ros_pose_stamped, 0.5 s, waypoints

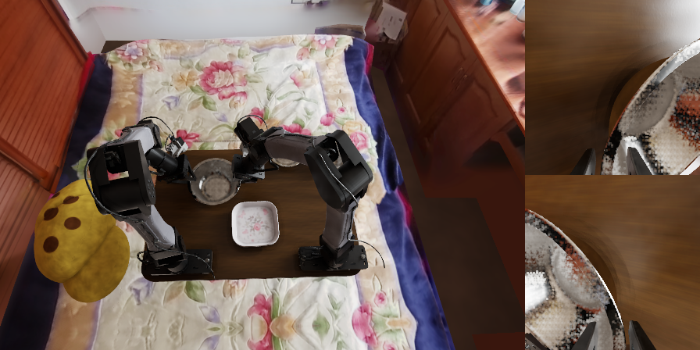R 254 53 54, -1 46 -89, 0 -89 -46, 26. L 257 211 55, 0 -47 -88, 1 -88 47, 26. Camera -195 -5 890, 48 -2 -87, -3 -100 1
right_pose: {position: {x: 0.2539, y: 0.0529, z: 0.0537}, orientation: {x: -0.972, y: 0.001, z: 0.007, w: 0.235}}
right_gripper: {position: 0.0264}
left_pose: {position: {x: 0.2568, y: 0.2108, z: 0.0549}, orientation: {x: 0.971, y: 0.004, z: -0.003, w: 0.241}}
left_gripper: {position: 0.0257}

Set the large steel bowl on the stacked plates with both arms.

right_pose: {position: {x: 0.2510, y: 0.0481, z: 0.0778}, orientation: {x: -0.973, y: 0.003, z: 0.007, w: 0.232}}
right_gripper: {position: 0.0091}
left_pose: {position: {x: 0.2520, y: 0.2069, z: 0.0784}, orientation: {x: 0.971, y: 0.003, z: -0.002, w: 0.241}}
left_gripper: {position: 0.0089}
